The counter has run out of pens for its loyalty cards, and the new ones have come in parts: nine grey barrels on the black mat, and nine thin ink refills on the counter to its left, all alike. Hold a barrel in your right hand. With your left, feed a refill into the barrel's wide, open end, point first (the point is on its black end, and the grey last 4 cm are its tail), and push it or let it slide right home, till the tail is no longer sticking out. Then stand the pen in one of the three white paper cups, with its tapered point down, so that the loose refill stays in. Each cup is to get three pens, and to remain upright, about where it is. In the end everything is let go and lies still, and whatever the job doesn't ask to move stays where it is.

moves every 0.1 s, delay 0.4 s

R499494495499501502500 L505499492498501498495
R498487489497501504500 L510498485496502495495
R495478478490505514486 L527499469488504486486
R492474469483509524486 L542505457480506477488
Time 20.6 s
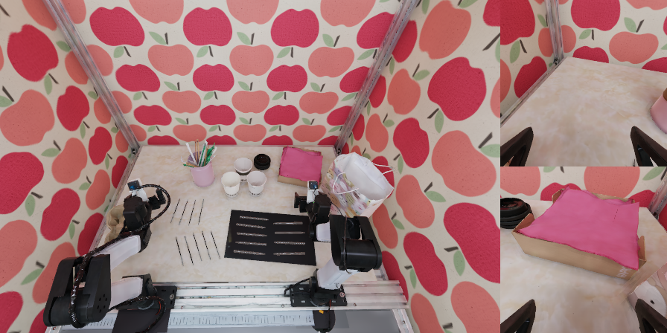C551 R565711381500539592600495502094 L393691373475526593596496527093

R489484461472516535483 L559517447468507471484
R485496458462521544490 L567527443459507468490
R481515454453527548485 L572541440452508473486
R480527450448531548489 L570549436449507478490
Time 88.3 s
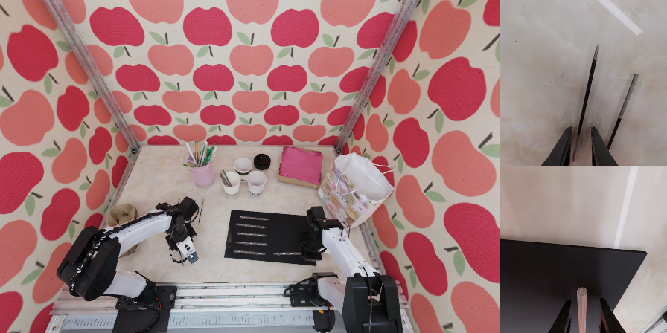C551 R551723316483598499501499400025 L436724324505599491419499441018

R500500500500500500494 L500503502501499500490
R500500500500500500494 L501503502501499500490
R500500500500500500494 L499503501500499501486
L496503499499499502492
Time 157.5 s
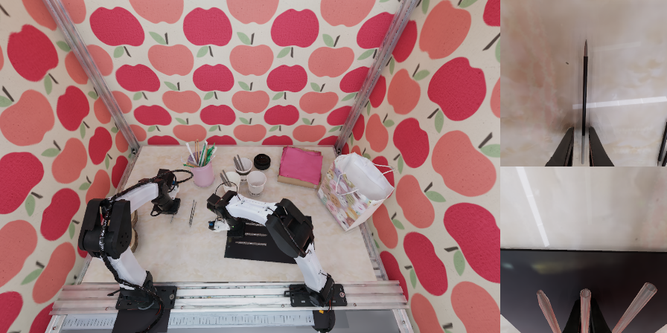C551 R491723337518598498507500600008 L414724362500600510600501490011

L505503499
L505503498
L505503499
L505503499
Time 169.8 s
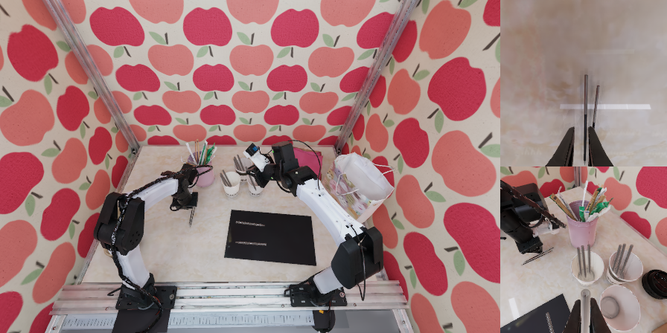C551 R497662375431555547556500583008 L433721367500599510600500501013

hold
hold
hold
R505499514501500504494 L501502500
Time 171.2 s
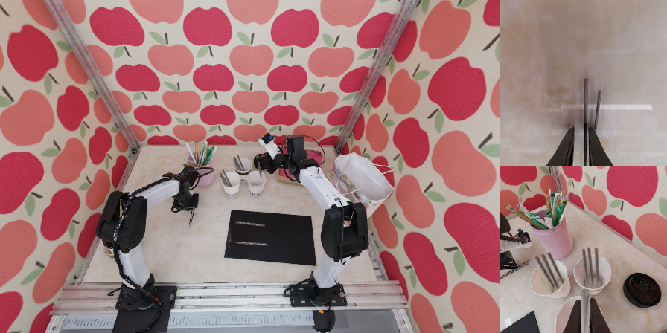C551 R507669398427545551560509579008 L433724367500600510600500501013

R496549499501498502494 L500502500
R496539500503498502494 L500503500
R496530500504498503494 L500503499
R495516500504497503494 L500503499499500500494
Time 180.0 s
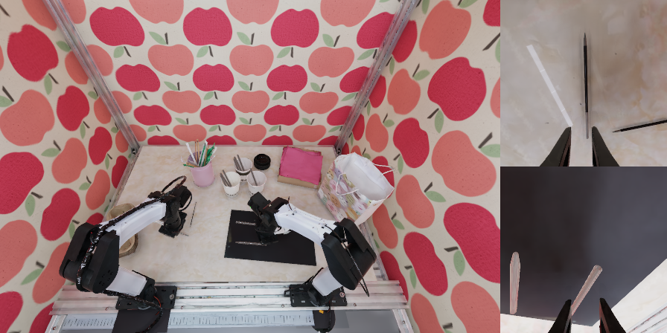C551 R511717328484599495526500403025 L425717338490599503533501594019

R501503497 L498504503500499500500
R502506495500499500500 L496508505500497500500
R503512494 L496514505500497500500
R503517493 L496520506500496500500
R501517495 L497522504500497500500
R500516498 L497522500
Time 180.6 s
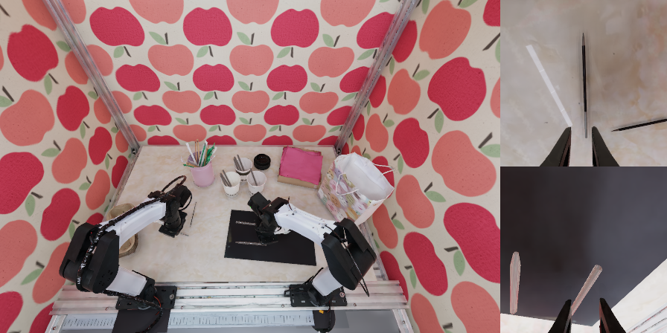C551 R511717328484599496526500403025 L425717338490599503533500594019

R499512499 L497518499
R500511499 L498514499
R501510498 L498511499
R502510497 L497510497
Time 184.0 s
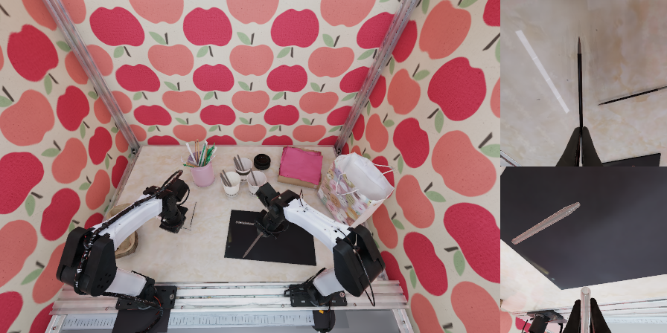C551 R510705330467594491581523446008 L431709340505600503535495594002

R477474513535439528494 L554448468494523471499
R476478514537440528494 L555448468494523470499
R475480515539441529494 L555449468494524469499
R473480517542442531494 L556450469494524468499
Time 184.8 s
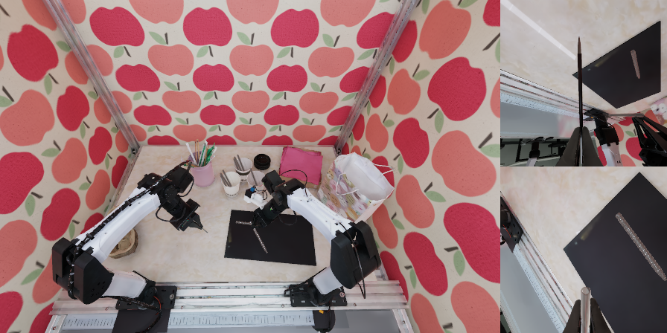C551 R502695334444581483554551567008 L458684328547587484562480576002

R476488510550451534494 L542466486494517466499
R478491506550452534494 L538471493496514469499
R480490501545458532494 L529478498499510475499
R482486498540464529494 L522482501500508480499
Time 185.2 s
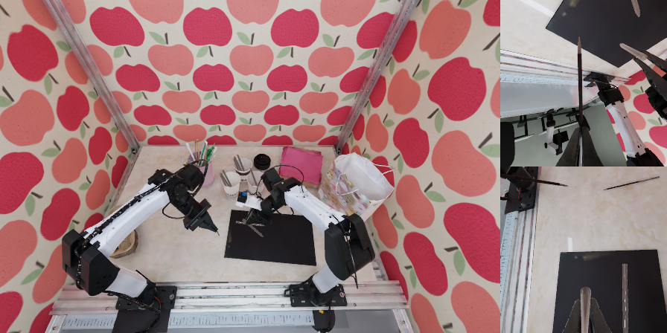C551 R496694338433572481498523597008 L473675322563570467570468564002

R485483496529475523494 L516484502501505484499
R488482494519483517494 L512485501501504487499
R492485495510490512494 L510484500502503488499
R493486495505494509494 L509484498501503489499
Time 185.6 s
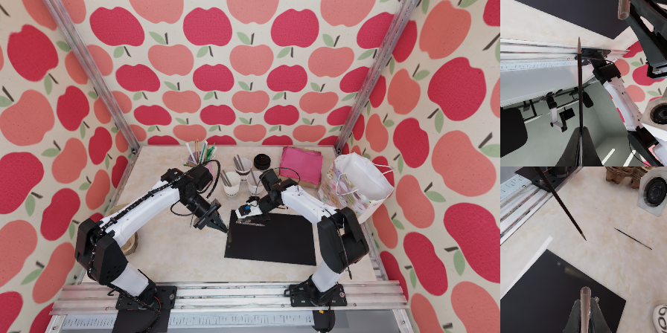C551 R491695340424561478455475586008 L481673321571555456569458559002

R495487496501496507494 L509484497501503490499
R496487496500498506494 L508485497500503490499
R496487496499498506494 L507485497500503491499
R496487497499499505494 L507485497500503491499
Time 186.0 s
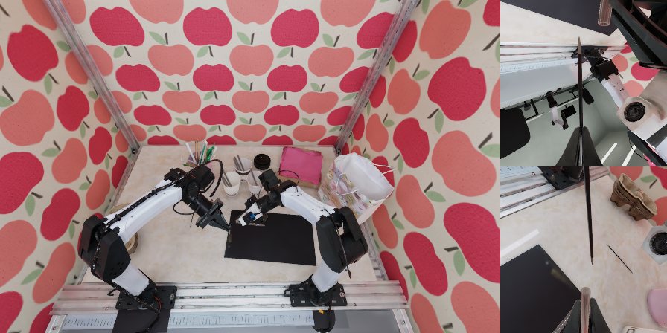C551 R488694340421557477446453570008 L483673322572553455568455557002

R497489497499499504494 L507486497500502492499
R498491498500499503494 L505489498499502494499
R498492499 L503493498499501496499
R499493500 L502496498
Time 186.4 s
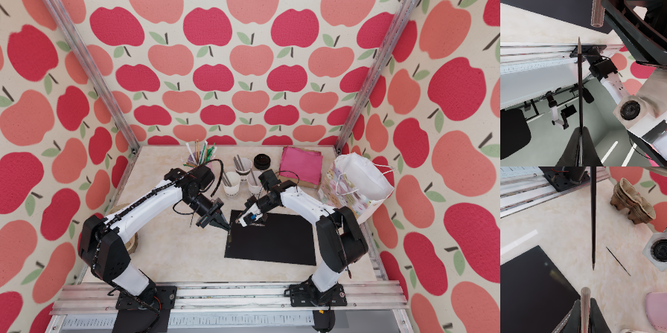C551 R488694339420555476446451568008 L483672322573551455568453556002

R499495501 L500499498
R499496502
R500498502
R500499502
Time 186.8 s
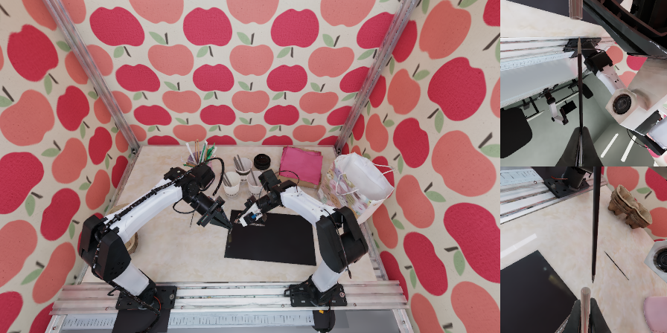C551 R487692338419552474446450568008 L485669322576547454565448555002

R500499502
hold
hold
hold
hold
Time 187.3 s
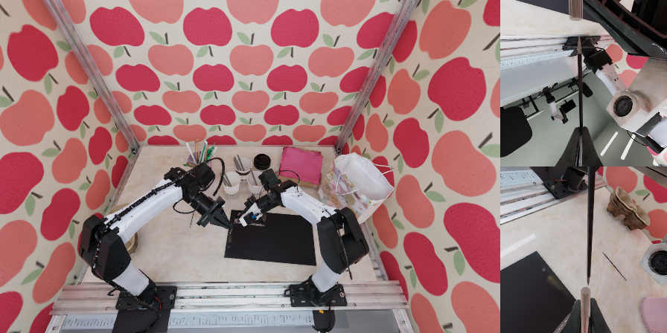C551 R487691338418552475447449568008 L485669322576546454565448555002

hold
R500497496
R500492493
R500490491
R500491491
R500495493
R500498494498501498494
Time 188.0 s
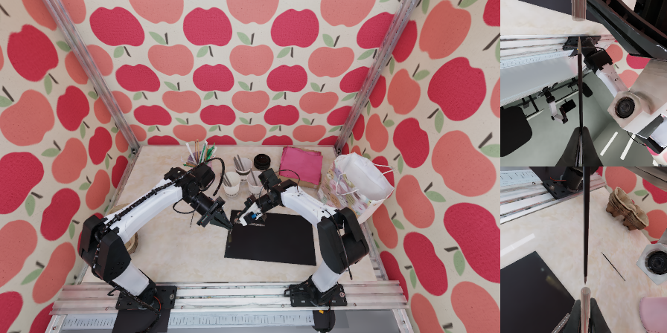C551 R487690338418552475447449567008 L485669321576546453565448555002

R500500495
R501500496
R501500496
R501500496
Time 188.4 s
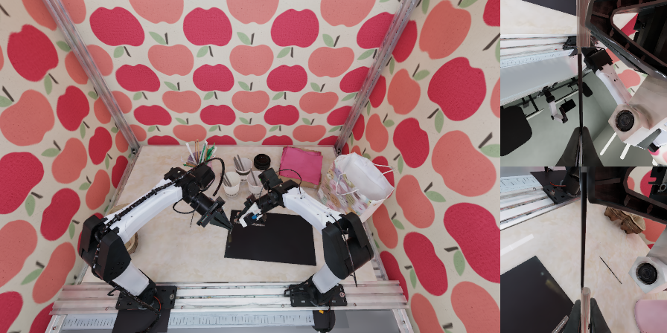C551 R487687337418552475447447566008 L485669321576546453565449556002

R501500496
R501500496
R500500496
R500500497
R500500497
R500500497
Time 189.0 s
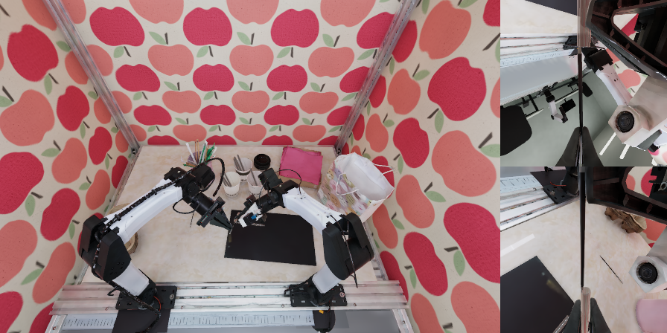C551 R487687336418552476447448567008 L485669321576546453565449556002

R500500497
R499500497
R499500498
R499500498
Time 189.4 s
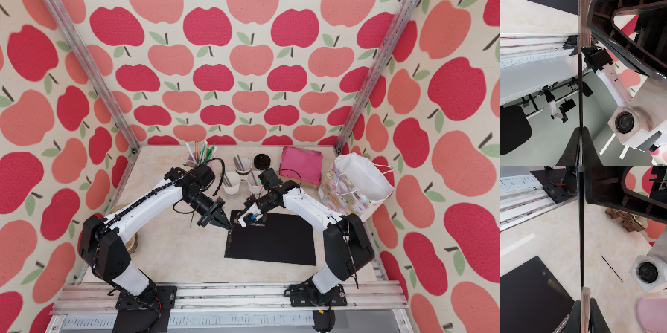C551 R487687336419553476447449567008 L485669321576546453566449556002

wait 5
R500503503
R500507505
R501509507
R501511509
R501511508
R501510507
R501509507
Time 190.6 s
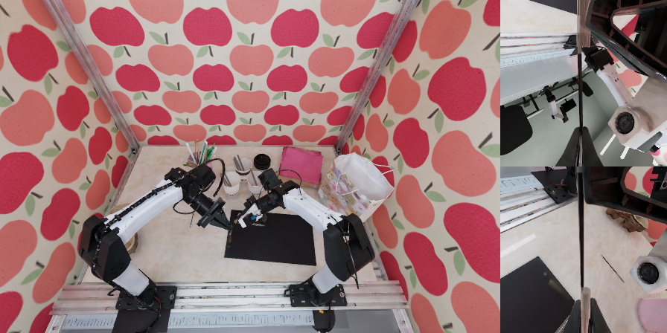C551 R487687336419553476447449567008 L485669321575546453566449555002

R502508507 L501498499
R502508507 L501498499
R501507506 L501498499
R502505506 L500497498
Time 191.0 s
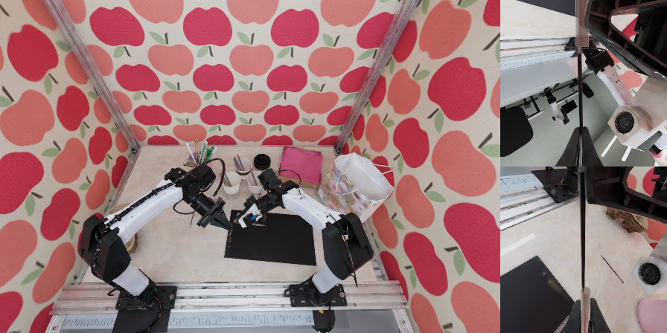C551 R487688336419553475446448567008 L485670321575547453566449555002

R502504505 L500497498
R502502505 L500497497
R501502504 L500497497
R500502503 L500497497
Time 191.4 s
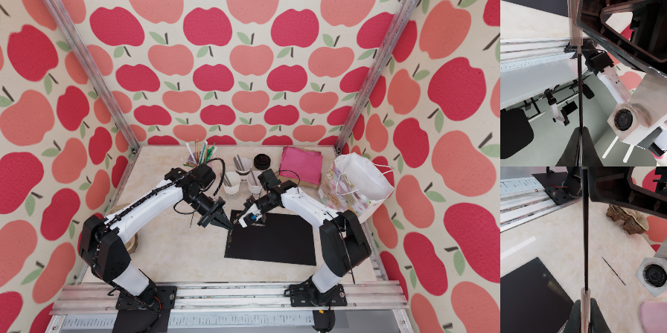C551 R486689336418551473446449567008 L485670322575548454566448554002

R500501503 L500497498
R500501503 L500497498
R500501503 L500497498
R500501502 L501498499
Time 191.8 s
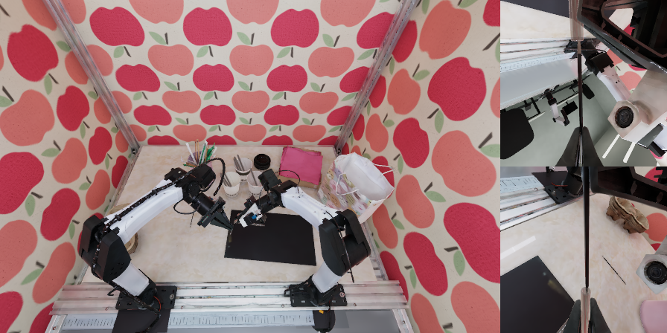C551 R487689337418551474447449568008 L485670322575548454566448554002

R500500502
hold
hold
hold
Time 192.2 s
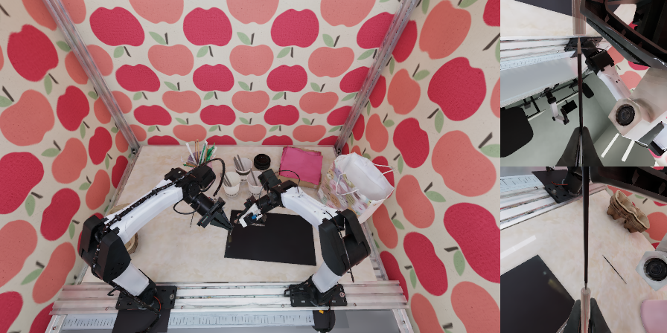C551 R487690337418552474446449568008 L485670321575547453566449555002

hold
hold
R500499498
R500498497
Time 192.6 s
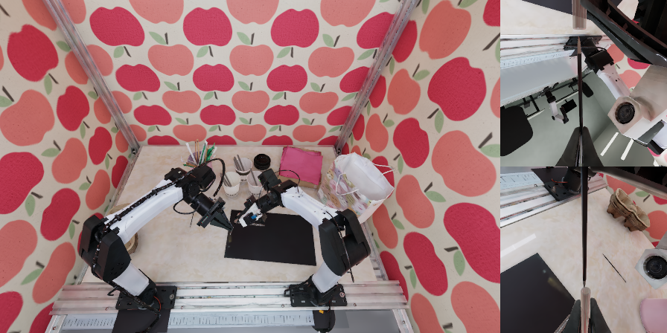C551 R487690337419552475446449567008 L485669321575546453566449555002

R500496495
R500495494
R500494494
R501492494
R501492494
R500492494
R500493494
R500494494
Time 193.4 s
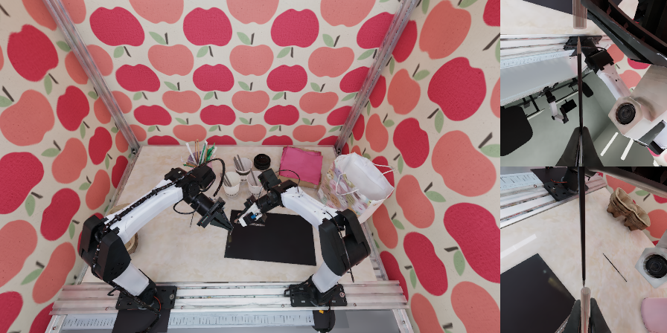C551 R487690337419553475446450568008 L485669321575546453566449555002

R500494494
R501494494
R501496495
R501499496
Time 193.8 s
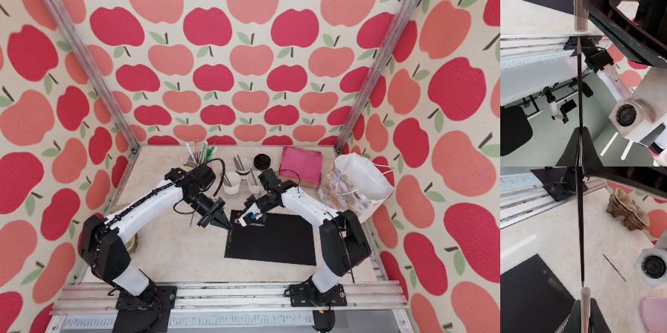C551 R487689337419553475447450568008 L485669321575546453566449555002

R501503497
R501504497
R501504498
R501503498
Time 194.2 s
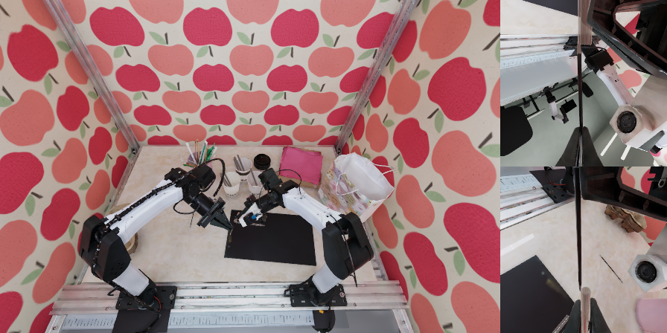C551 R487687337418552476447448567008 L485669321575546453566449555002

R501502499
hold
hold
hold
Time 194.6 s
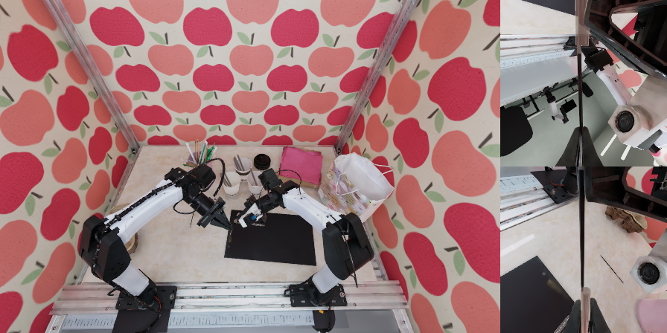C551 R487688336418552476447448567008 L485669321575546453566449555002

hold
R500500499
R500499498
R500498498 L500503502
R499497498 L500505504
R499497498 L501510508
R499497499 L501514511
R500497500 L501517515
R499496500 L500519517
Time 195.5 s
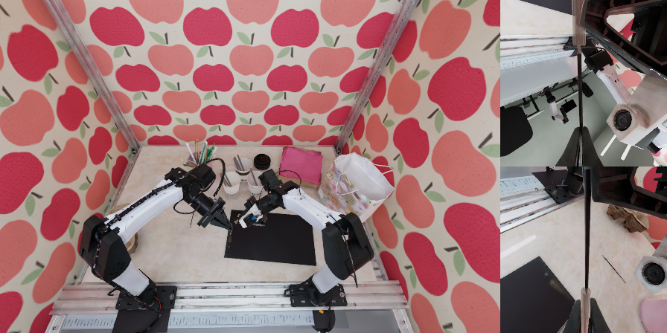C551 R487688336419552475447450568008 L485670321575546453566449555002

R499496500 L500518516503501498499
R499496500 L500516515503501498499
R499497501 L499511510503501499514
R499498501 L499508508502501499505
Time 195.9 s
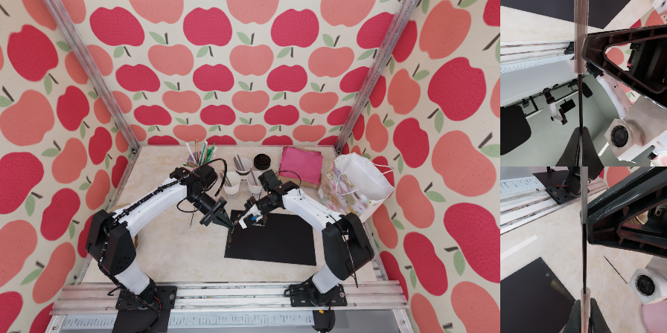C551 R487688335419553475446450568008 L486674324575546453566451556002

R499498501 L498504506502501499507
R499498501 L496502505
L490498506502500500508
R499498501 L484495508502499500500
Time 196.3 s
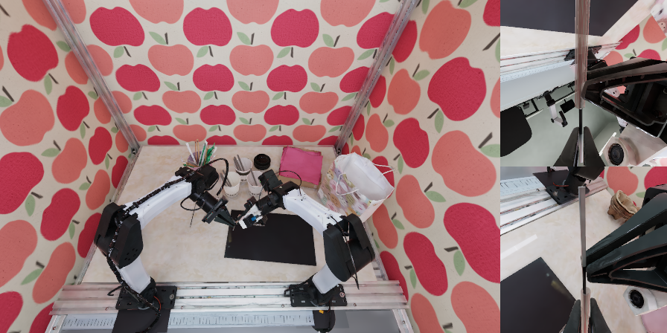C551 R487688335419553475446450568008 L486679328575546452566450556006

R500496502499501501494 L468498516507498505506
R501494503499503500494 L455503522512497510500
R504484513494513496494 L441521528522500519500
R507474523491523493494 L432535530529503527500
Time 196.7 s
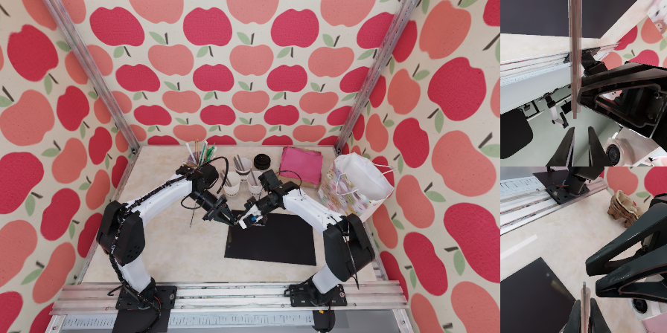C551 R487688335419553475446450568008 L486679331576546454565448555013

R513462545485539490494 L428549531533508533500
R519457563481552489494 L426556533535510537500
R522461576476561492494 L427562535535514540500
R523467581473565497494 L427566538535517542500
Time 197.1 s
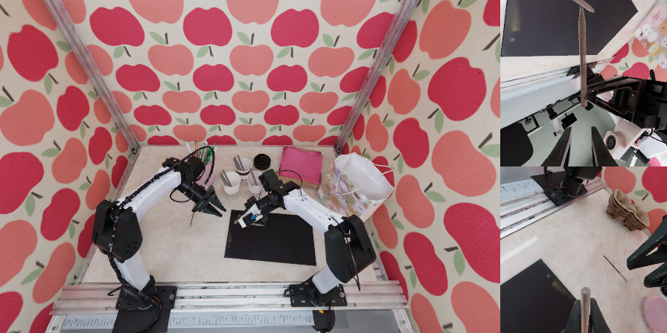C551 R487686335418553477449453572008 L474680341575557465566446552018

R522475579473565504494 L434564540534522543500
R521478576476564510494 L439563540533524544500
R516486562482553511494 L452551533528522539500
R512488551488542511494 L464541526522519533500
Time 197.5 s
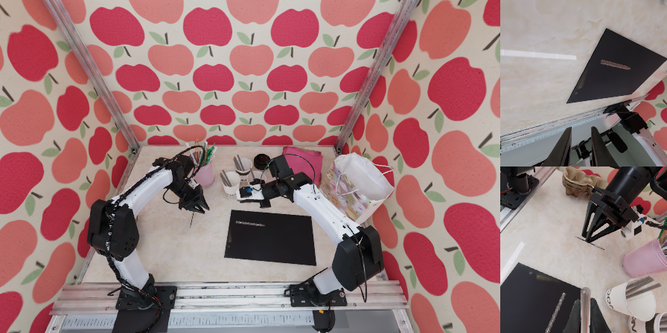C551 R492672351418558505485470594008 L455696351550585481584457533018

R508490538495528508494 L476523519515514523500
R506493528500517505494 L482511514510508515500
R504495522502510502494 L484506508506504510500
R503497518504507501494 L486506503503503508500
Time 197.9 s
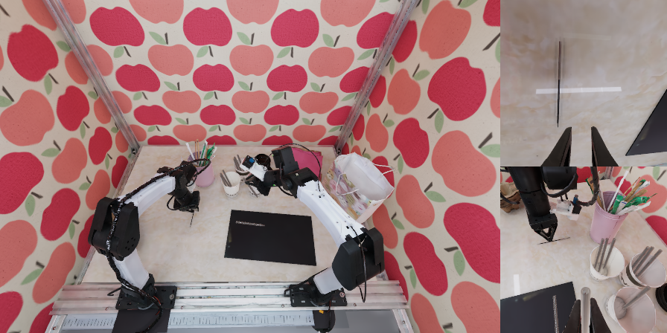C551 R496667368426559534539496592008 L441713359516599500599484507018

R503497517504506500494 L487506500502503508500
R503497517505505500494 L488506498501502507500
R503499514504504499494 L490505498501502506500
R502499510503502499494 L493502500501501504500
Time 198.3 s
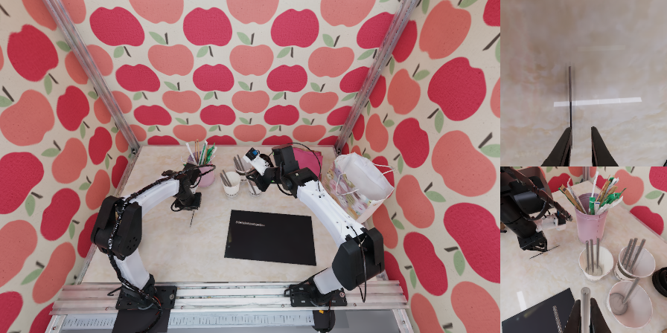C551 R497665372429557541552504585008 L439716363507599509600493498018

R501498506 L496500501
R500497502
R500496501
R499496500
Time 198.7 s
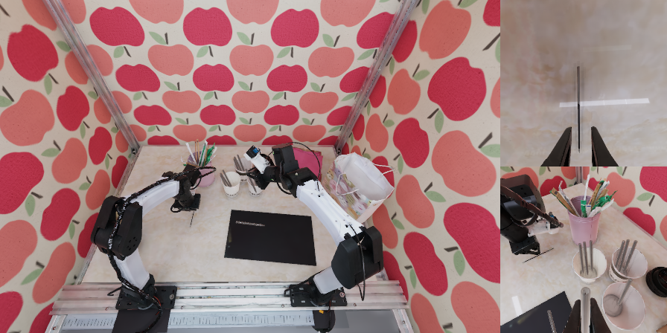C551 R498665375431556545556502583008 L437717363502600509600498496018

R499497500
R499498499
hold
hold
